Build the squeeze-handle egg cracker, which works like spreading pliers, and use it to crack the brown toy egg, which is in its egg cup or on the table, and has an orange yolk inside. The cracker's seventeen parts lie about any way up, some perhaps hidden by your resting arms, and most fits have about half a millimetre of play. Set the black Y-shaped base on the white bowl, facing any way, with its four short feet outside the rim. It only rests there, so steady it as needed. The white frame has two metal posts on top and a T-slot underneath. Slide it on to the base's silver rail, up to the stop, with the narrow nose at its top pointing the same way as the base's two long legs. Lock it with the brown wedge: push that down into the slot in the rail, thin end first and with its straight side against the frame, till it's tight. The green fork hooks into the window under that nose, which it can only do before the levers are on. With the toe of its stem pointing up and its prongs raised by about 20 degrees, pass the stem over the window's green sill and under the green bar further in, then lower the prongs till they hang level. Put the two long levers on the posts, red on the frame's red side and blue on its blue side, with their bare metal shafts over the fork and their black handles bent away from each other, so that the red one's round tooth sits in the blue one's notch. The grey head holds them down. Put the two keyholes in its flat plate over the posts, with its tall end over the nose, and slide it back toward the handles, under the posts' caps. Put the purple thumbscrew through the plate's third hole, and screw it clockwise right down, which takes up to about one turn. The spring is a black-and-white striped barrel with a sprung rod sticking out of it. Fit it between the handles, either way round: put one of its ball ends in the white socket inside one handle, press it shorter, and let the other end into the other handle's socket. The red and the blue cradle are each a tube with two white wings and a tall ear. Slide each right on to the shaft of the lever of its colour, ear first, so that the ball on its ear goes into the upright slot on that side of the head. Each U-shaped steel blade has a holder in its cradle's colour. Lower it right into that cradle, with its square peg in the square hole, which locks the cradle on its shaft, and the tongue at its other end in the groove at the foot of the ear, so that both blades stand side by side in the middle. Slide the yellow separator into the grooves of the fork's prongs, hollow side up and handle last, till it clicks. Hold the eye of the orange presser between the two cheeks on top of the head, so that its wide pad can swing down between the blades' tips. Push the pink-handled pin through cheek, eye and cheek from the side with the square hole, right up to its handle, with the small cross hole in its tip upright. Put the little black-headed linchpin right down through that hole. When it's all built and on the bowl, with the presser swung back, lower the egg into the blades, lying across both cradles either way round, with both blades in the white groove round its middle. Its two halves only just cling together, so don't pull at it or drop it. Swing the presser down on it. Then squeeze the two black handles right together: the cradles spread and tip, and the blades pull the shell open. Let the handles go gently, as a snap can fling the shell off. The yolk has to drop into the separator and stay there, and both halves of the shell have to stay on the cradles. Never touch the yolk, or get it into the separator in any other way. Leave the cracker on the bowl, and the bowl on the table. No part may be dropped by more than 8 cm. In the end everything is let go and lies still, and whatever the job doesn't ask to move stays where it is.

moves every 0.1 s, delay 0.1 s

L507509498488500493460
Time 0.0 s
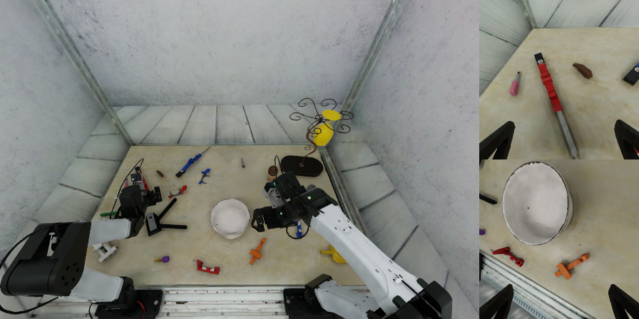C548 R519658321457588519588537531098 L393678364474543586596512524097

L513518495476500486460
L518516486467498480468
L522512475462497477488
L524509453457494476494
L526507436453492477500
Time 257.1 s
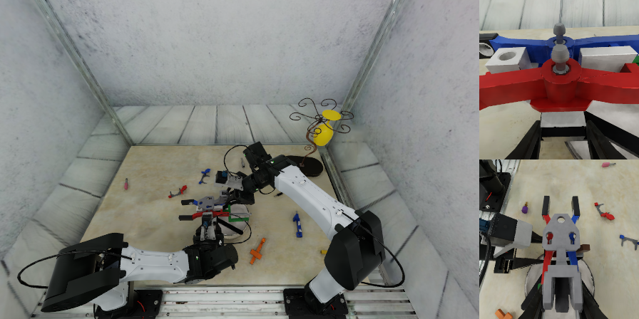C548 R486645336427568495491498600034 L469677327497533594600503502042

R500505500
R501505499
R501505499
R501505499
R501505499
R501505499
R501505499
R501505499
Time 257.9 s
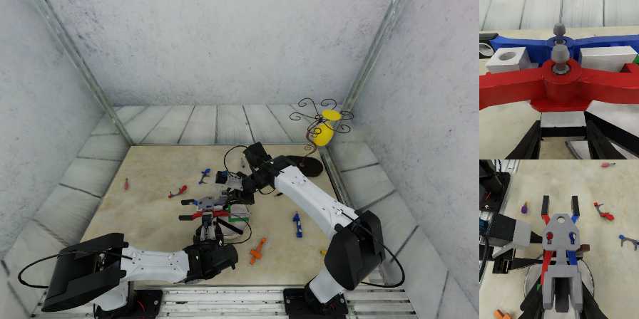C548 R486646336427568495491498600034 L469677327497533594600503503042

R500504499
R500503500
hold
hold
hold
R500502500
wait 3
R500504500
R500508501
R501510501499500501490
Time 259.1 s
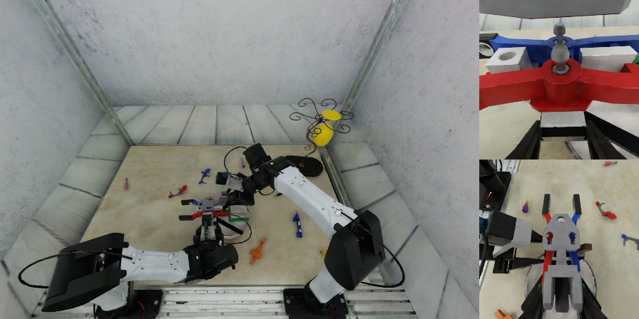C548 R486647335427568494491499600034 L469677327497533594600503503042

R500509502
R500505502
R499502502
R499500502
hold
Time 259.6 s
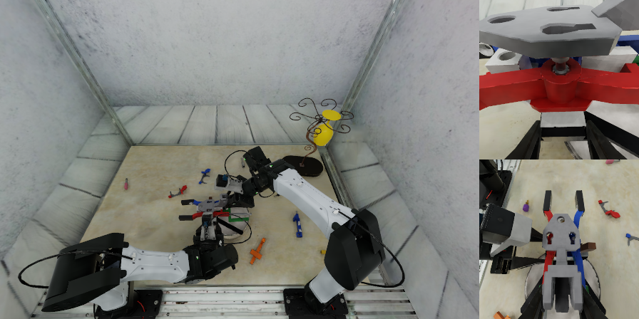C548 R486649335426567493490499600034 L469677327497533594600503503042

hold
R501501502
R503502503501501500490
R502502503
R502502503
R501499502
R501499502
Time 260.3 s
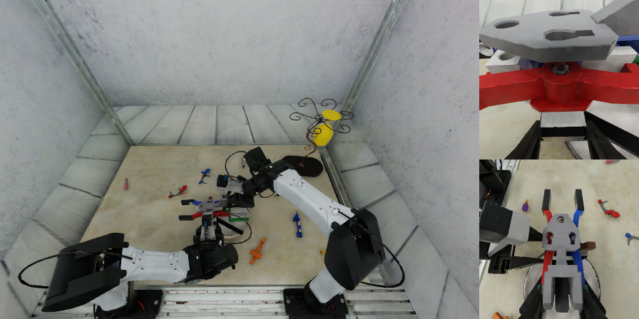C548 R486650335426567493490499600034 L469677327497533594600503503042

R502499502
R502499502
R502499502
R502499502
R502499501
R502499501
hold
hold
hold
hold
R501500501
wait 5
R501501500
R500504500
R500506500
R500506501
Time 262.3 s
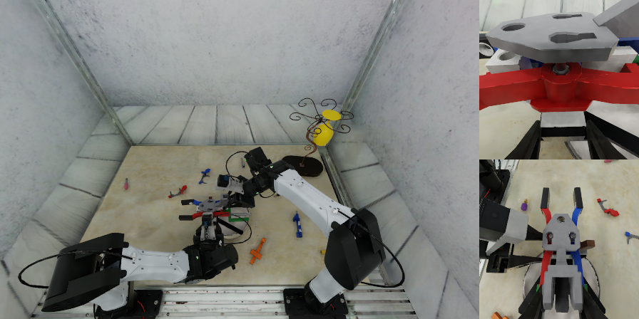C548 R486651336426567494491499600034 L469677327497533594600503503042

R500506501
R500508500
R500507500
R500504500
R500502500
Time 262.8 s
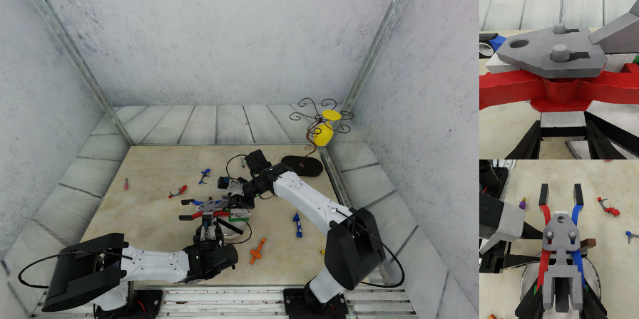C548 R486653336426567494491499600034 L469677327497533594600503502042

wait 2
R502505500500500498490
R504508499499501496490
R506512499498501495490
R508515498497502493490
R505515498497502493490
R503514498497502493490
R501514498497502493490
R500514499497502494490
R498513499498502494490
R495512500498502494490
R493512499498502495490
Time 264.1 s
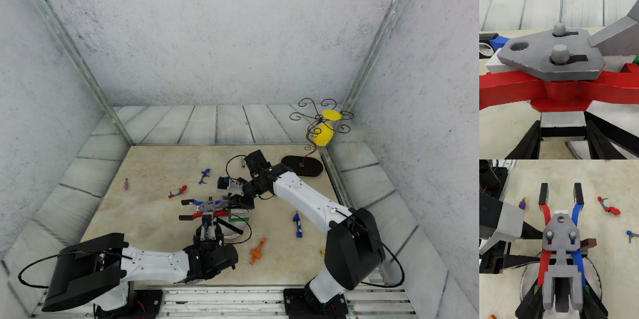C548 R486653336426567494491499600034 L469677327497533594600503502042

R495512500498502495490
R497512500497501495490
R499512500497501495490
R499512500497501495490
R499512500497501495490
R499512500497501495490
R499512500497501495490
R499512500497501495490
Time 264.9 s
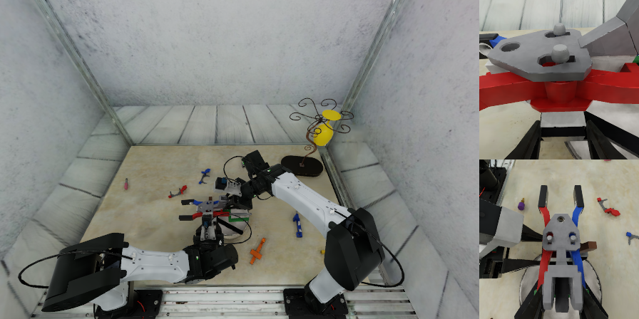C548 R485653336426567495492498600034 L469677327497533594600503502042

R500511500497501495490
R502511499497501495490
R503511499498502495490
R504511499498502496490
R504511499498502496490
R503511499498501496490
R504512499498501496490
R504511499498501496490
R504512499498501496490
R504512499498501495490
R504511499498501496490
R504511499498501496490
R504511499498501496490
R504511499498501496490
R504511499498501496490
R504511499498501496490
R503511499498501496490
R503510499498501496514
R503510499498501496511
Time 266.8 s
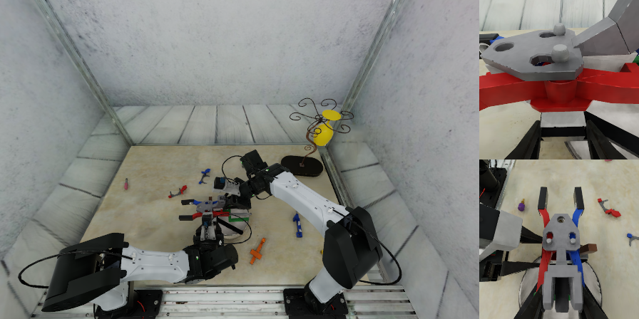C548 R484653336426567495491499600034 L469677327497533594600503503042

R503510499498501496510
R501502498
R499493498
R498491498501499503500
R498491498501499503500
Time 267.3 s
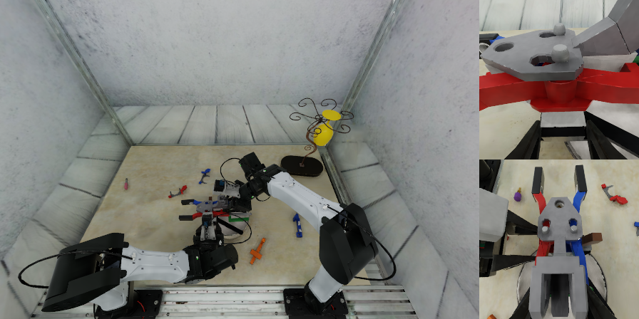C548 R485659336431572494493502600044 L469677327497533594600503503042

R498491498501499503500
R498491498501499503500
R498491498501499503500
R497491499501499503500
R497491499501499503500
R497491499501499503500
R497491499501499503500
R497491499501499503500
R498491499501499503500
R498492499501500503500
R498492499501500503500
R498492499501500503500
R498493499
R498494500
R498494500
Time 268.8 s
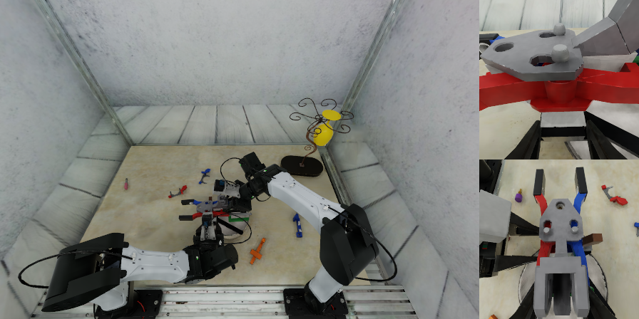C548 R485658336430572494493502600044 L469677327497533594600503503042

R498495500
R499496500
R499496500
R499496501
R499497501
R499497501
R499497501
R499497501
R499497501
R499497501 L500500500500500500514
R499497501 L500500500500500500514
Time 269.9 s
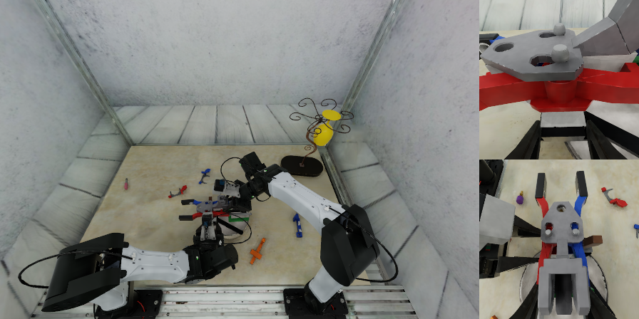C548 R485657335430571494493502600044 L469677327497533594600503503042

L500500500500500500513
hold
L500503499
L499503499
L500503499
L500503499
L500503499
L500502499
L499503499
L500502499
L500502499
L500502499
L500502500
L500502500
L500502499
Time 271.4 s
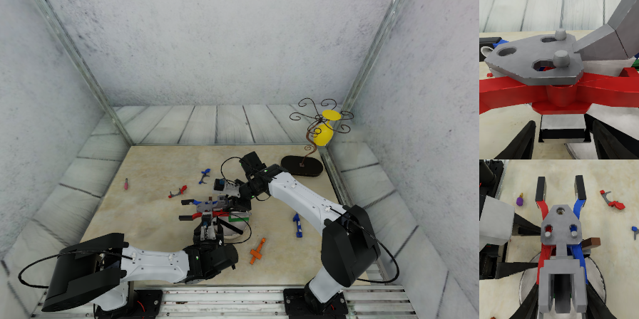C548 R484656336429570494493501600044 L469677327496532595600503503054

L500502499
L500502499
L500502500
hold
hold
L500502499
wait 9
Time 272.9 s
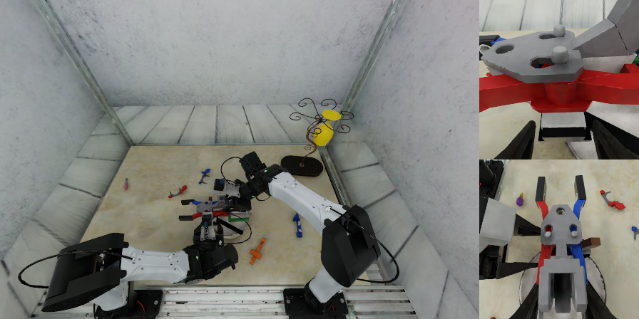C548 R484656336429570494493501600044 L469677327496533594600503503054

R510491500 L501495487
R520481501 L502491473
R524469497501499498509 L499479469501500501500
R524459495503499496509 L494468471504498503500
R514468492503498497505 L477451491506493510500
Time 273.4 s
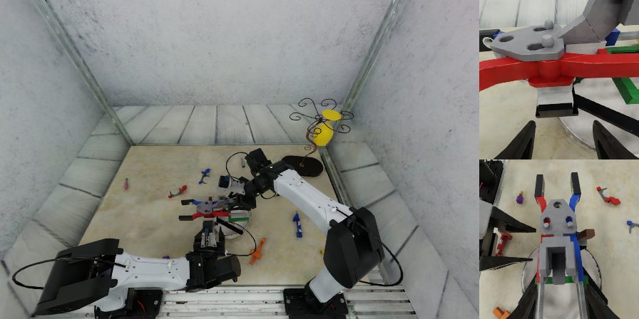C548 R489652337429571496495501600051 L471675319500535594600502499054

R509483491501498497500 L467438506507491517500
R507499493499499496500 L457430521500489520500
R505503497499499496500 L450427529493488520500
R499491484505502484500 L443432531482489516500
R495479471511505472500 L441442527472492513500
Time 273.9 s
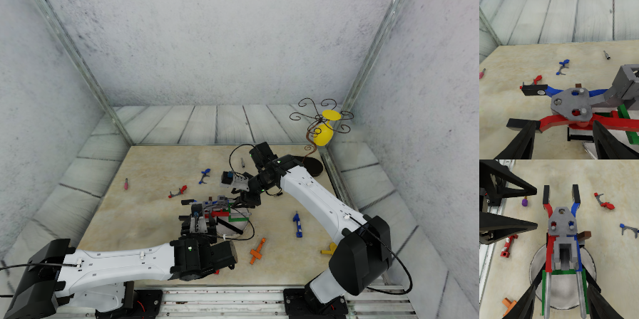C548 R492645334430572496494499600053 L461649324485535592599509512054

R484479451507506466500 L444453519463500503500
R484485441501509466500 L450461513458507494500
R489512439493512464500 L470471506462521484500
R490532435488510463500 L489477503469530477500
R486549442489511460500 L519492504479542475500
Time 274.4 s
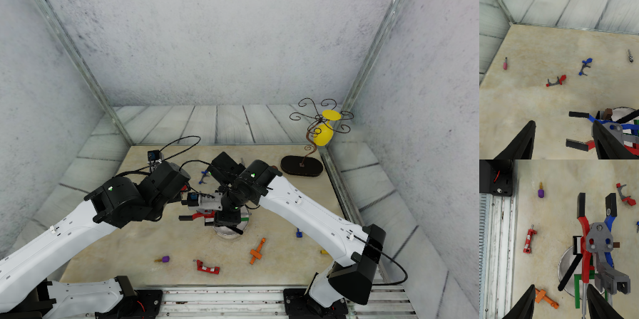C548 R478638312456590498492498600053 L438623335487567573599501516054

R485555456494513459500 L543495507489549472500
R472554478501509472500 L546497507496540478500
R462551493505505486500 L539495505501528485500
R450543508507501501500 L528495503503517492500
R434537517508497512500 L518496504503510495500
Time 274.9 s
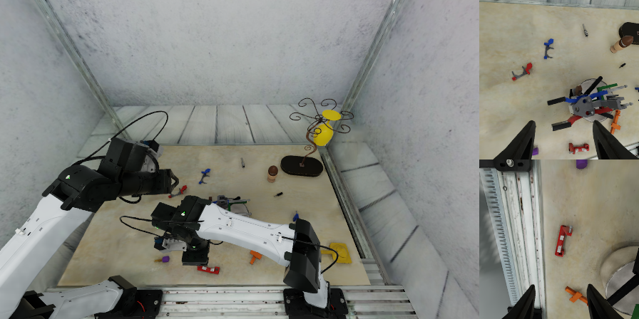C548 R464660294489599490496509599053 L442622337529576558596477482054

R423533519508494520500 L512496505503506497500
R419532519507491524500 L509496506503504497500
R431532512505492519500 L507497506503503498500
R443533508504493514500 L507497507503503498500
R462524504503495508500 L507497507503503498500
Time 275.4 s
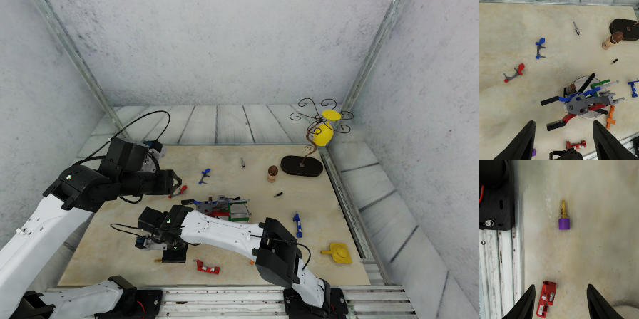C548 R441673300469595495491502600053 L444622337534575556594475478054

R476514502503496505500 L506497507503502498500
R485504501502497503500 L506497507503502498500
R489501501502497502500 L506497507503502498500
R492503501502498501500 L506497507503502498500
R494506501502498500500 L507497507503502498500
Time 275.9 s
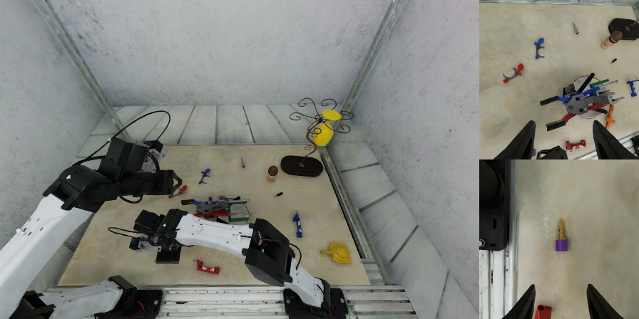C548 R435676300464593495489501599053 L444622337534575556594474477054

R495507500 L506497507503502498500
R495507500 L506497507503502498500
R496507500 L506497507503502499500
R496507500 L506497506503502499500
R496507500 L506497507503502499500
R496507500 L505497507503502499500
R496507500 L505497507503501499500
R496507501 L505497507503501499500
R497506501 L505497507503501498500
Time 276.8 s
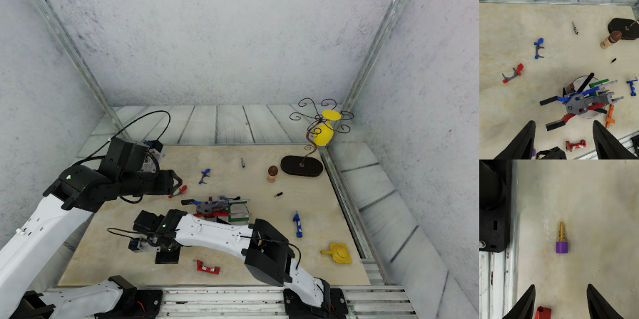C548 R435676300464593495488501599053 L444622337534575556594474477054

R497504502 L505497507503501498500
R497503503 L505497507503501498500
R497502502 L505497507503501498500
R497503503 L505497507503501498500
R498503502 L505497507503501498500
R498504502 L505497507503501499500
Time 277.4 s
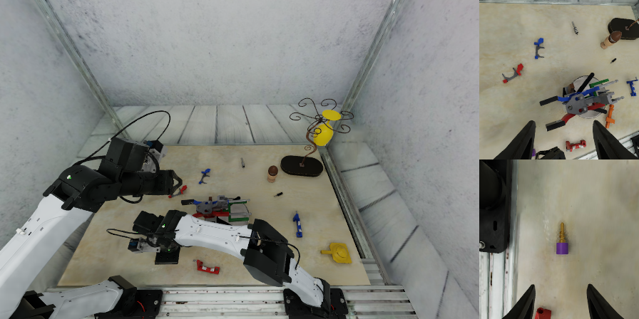C548 R434676300464593495488501599053 L444622337534575556594474477054

R498504502 L505497507503502498500
R498504502 L505497506502501499500
R498504502 L504498505
R498504502 L505498505
R498503502 L503498505
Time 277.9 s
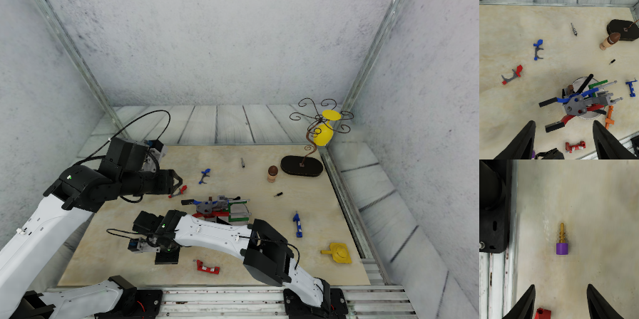C548 R434677300464593495488501599053 L445622337535575557594474476054

R499502502 L503498505
L503498506
R501500502 L503498505
L504498505
R495513501 L504498505
R491524501501502500500 L503498505
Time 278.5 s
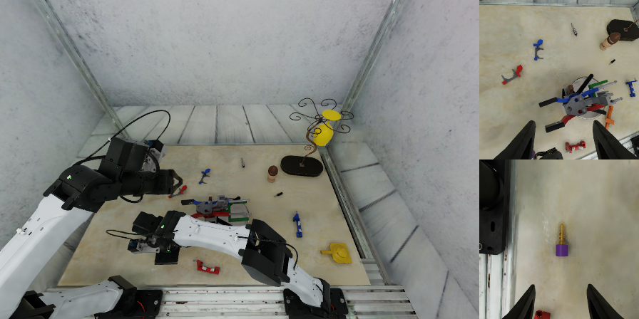C548 R434678300464593495487500599053 L445622337535575557594474476054

R490529501 L503498506
R492531500 L503498506
R495526501 L503498505
R496522501500503499500 L504498505
R498519501500503499500 L504498505
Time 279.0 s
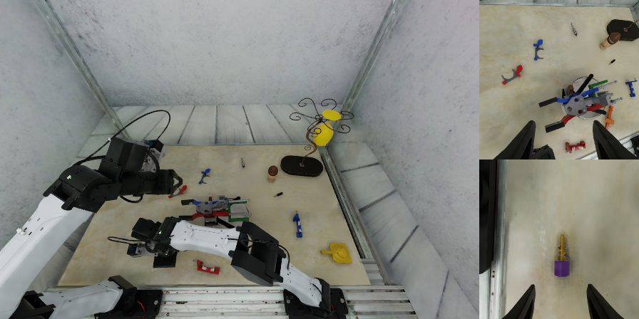C548 R429686300464593496486499599053 L445622337535575557594474476054

R500517501500503499500 L503498505
R501515501 L503498506
R501515501500503499500 L503498505
R501516500500503498500 L504498505
R502518500500502498500 L504498505
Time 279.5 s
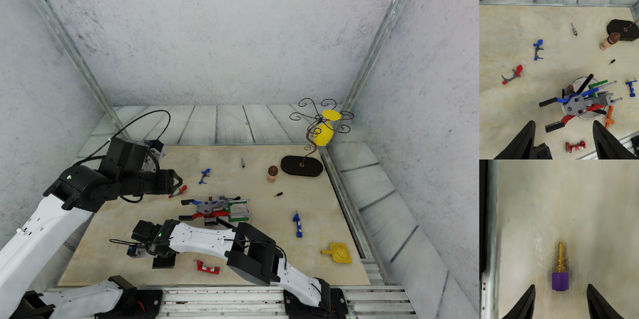C548 R427690300462592496487499599053 L445622337535575557594474476054

R503517500499502497500 L503498505
R503513500499502498500 L503498505
R504509501499502498500 L503498506
R504506501 L503498505
R504505501 L503498505
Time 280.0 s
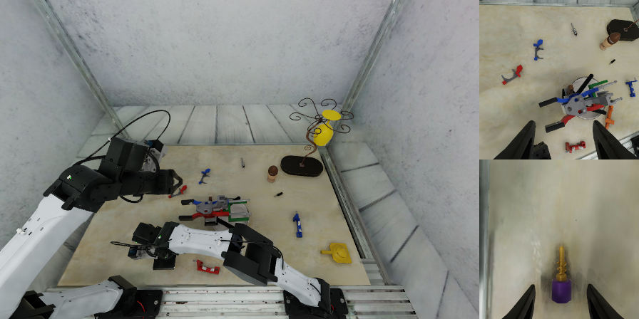C548 R427693300463593496487499599053 L445622337535575557594474476054

R504505501 L504498505
R505505501 L503498505
R505505501 L503498506
R505505500500502498500 L503498506
R505505500 L504498505
R505505501 L504498505
R505505501 L503498505
R505505501 L503498506
R505505500 L503498505
R505505501 L504498505
R505505500 L504498505
R504505500 L503498506
R504505500 L503498506
R504505500 L503498505
R504505500 L504498505
R504505500 L504498505
R504504500 L503498505
R503503500 L503498506
L503498505
L503498505
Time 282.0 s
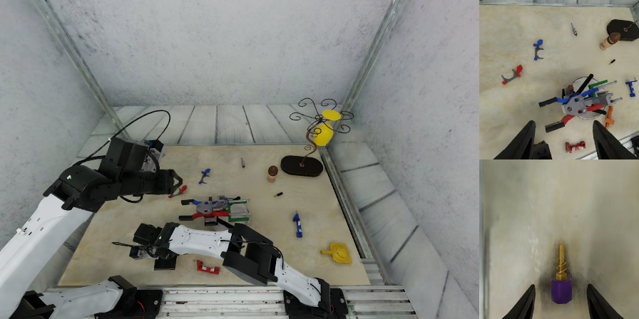C548 R428694300464593497489499599053 L445622337535575557594474476054

L504498505
R500500500500500500460 L503498505
R500500500500500500460 L503498505
R500499500500500500466 L503498506
R500500500499500500481 L503498505
R500499500500500500482 L504498505
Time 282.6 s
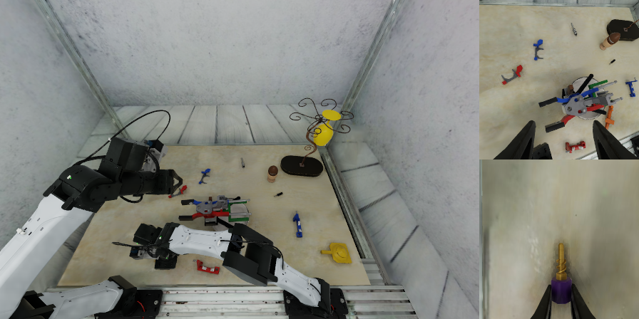C548 R428694300464593497489499599019 L445622337535575557594474476054

R500499500500500500482 L504498505
L503498505
L503498506
L503498505
L503498505
L504498505
L503498505
L503498505
L503498506
L503498505
L503498505
L504498505
L504498505
L503498505
L503498505
L503498505
L503498505
L503498505
L503498505
L503499505
L503499504
L502499503
L501499501
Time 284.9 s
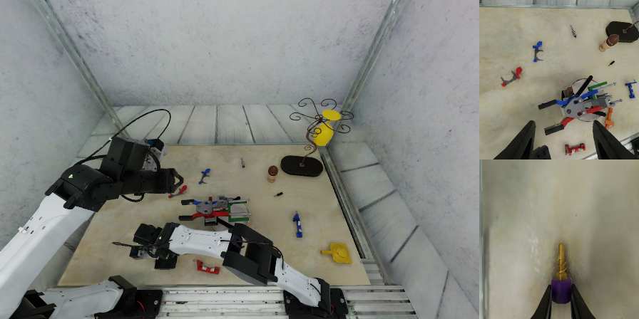C548 R428694300464593497489499599019 L445622338535574557593474476054

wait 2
R500485500 L497510505501513506500
R501470500 L493521509502525513500
R507452506506496498490 L491532511502536517500
R514440512512492495490 L491539509502542519500
R529431523522484489490 L492538506504547516500
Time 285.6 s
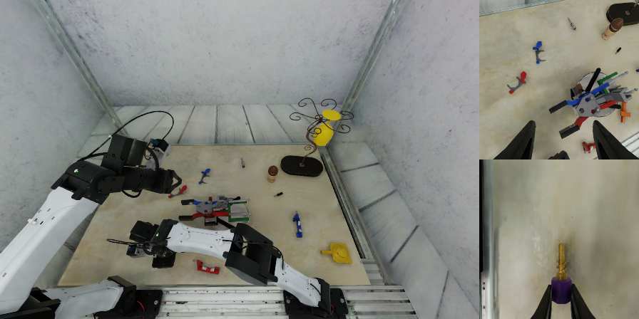C548 R428688301466594498488497599019 L442627342538577551589485457054

R541424531531477484490 L492534504506550514500
R550424536536471478490 L491531502509551510500
R555425539539469475490 L491530500511552507500
R555429540539468471490 L490529497514551503500
R555432540539468468490 L490526497517551500500
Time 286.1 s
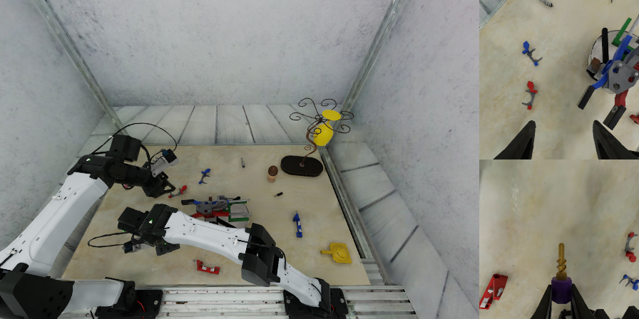C548 R439665311481595525459469586019 L434639349547581534555503417054

R550433539538468465490 L497516495513538498500
R548433538537469463490 L504507493508526496500
R543434536536471461490 L509501491503515496500
R540434535535473459490 L508501490500509496500
R532444532533476457490 L507502491497505496500
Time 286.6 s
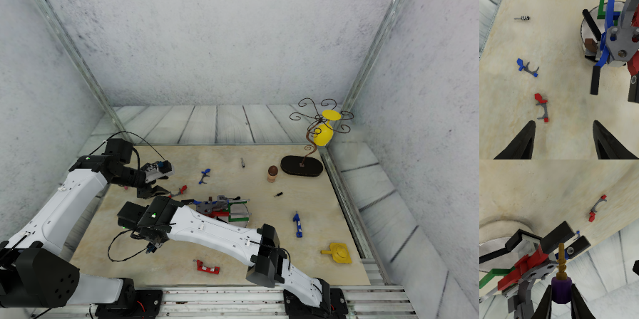C548 R455648325503581559418468548019 L431644351557578528523517404054

R526455529531479454490 L506503491496503496500
R517480522523484462490 L506503491496502496500
R511502517516489469490 L506503491495502496500
R506503511510494482490 L506503491495502496500
R502491507508496493490 L505503491495502496500
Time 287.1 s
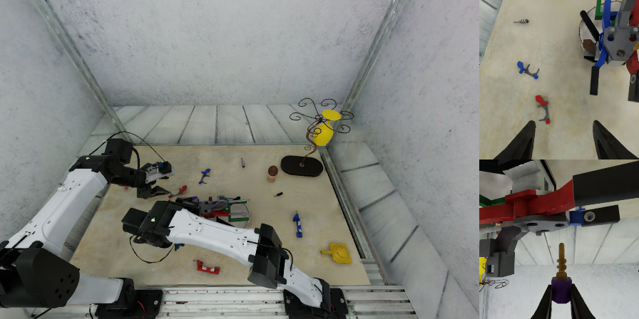C548 R462645333520558579403502523019 L431644351557577527521519404054

R502482506507498498490 L505503491495502496500
R504484504506499498490 L505503491495501496500
R505485503505499498490 L506503491495501496500
R505486503505499499490 L506504491495501496500
R505486502504499499490 L505503491495501496500
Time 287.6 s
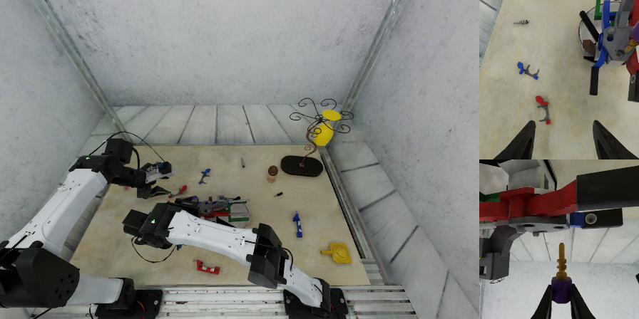C548 R461645334520555581402504521019 L431643351558577527520519404054

R506486502504500499490 L505503491495501496500
R506484502504500499490 L505503491495501496500
R506484502504500499490 L505503491495501496500
R505484502504500499490 L505503491495501496500
R506485502504500499490 L505503491495501496500
R506486502504500499490 L505503492495501497500
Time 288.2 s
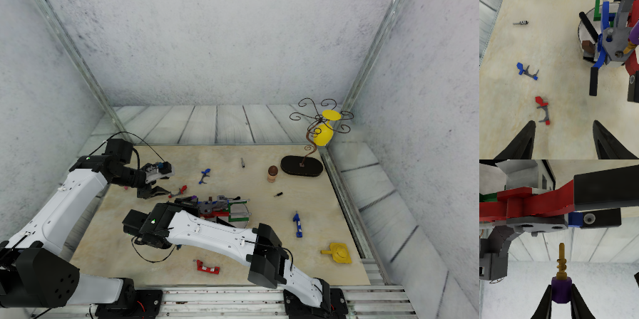C548 R461645334519555581402504521019 L432644351558577527520518404054

R506487502504500498490 L503503493496501498500
R506487502504500498490 L502502495497500499500
R506487502504500498490 L501502497
R506487502504500498490 L501502498
R506487502504500499490 L500502498
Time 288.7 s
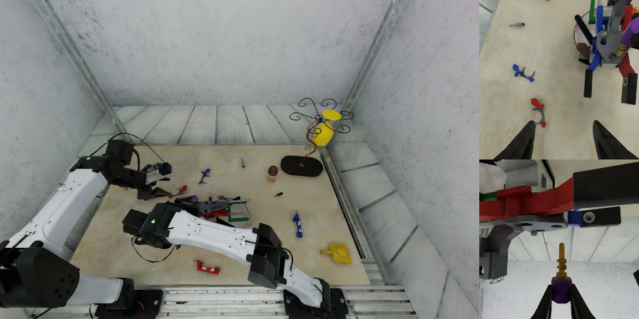C548 R461644334519555581402504521019 L432644350560576525520516403054

R505488501503500499490 L500502498
R505490501 L500502498
R504491500 L500502498
R504491500 L500502498
R504491500 L500502498
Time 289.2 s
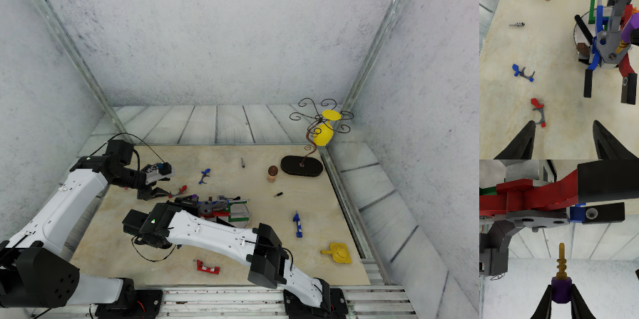C548 R461644335520553582402504521019 L432644349560576524520516403054

R504491500 L501502498
R504491500 L501501499
R504491500
R504492500
R503493500
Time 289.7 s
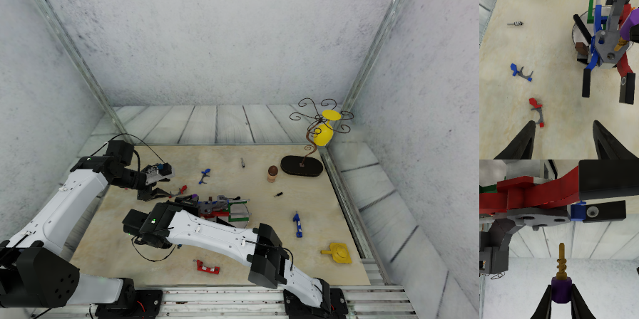C548 R462643335520553582402504521019 L432644349560576524520515403054

R502496500
hold
hold
hold
hold
